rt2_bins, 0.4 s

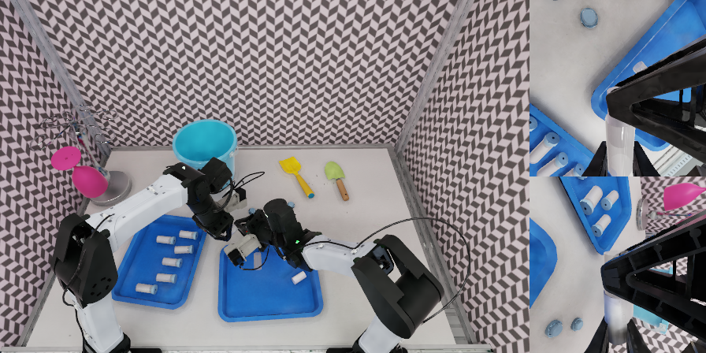R 321 18 129, 48 75 -45, 28 35 89, 16. L 288 58 131, -6 -27 -96, -65 -72 24, 22. Camera -124 -63 881, 64 1 -77, 0 -100 -1

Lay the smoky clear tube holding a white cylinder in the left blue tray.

0 128 128 128 128 127 128 160 128 128 128 128 128 128 207
